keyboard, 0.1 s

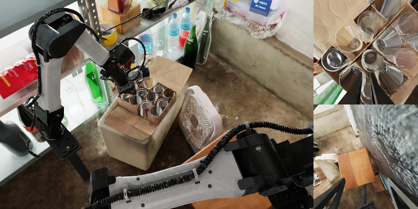R 274 551 174, 52 83 19, 33 1 -94, 94. L -98 889 670, 41 91 8, 22 -1 -98, 18. Camera 960, 0 83 56, 100 0 0

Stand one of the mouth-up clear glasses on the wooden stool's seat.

L> x1
